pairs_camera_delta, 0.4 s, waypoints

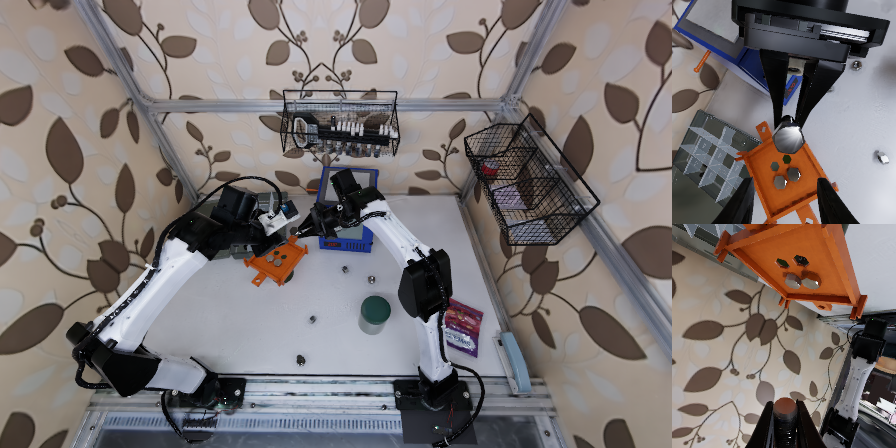R -99 24 810, -87 40 27, 33 90 -27, 15. L -147 27 754, 44 7 89, 48 82 -30, 44. Camera 895, -2 -63 -78

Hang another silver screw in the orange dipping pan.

R: grip=-15 | L: position x=+10 y=-6 z=-14 rotation rx=+4.2 ry=+4.4 rz=+1.4 grip=+1
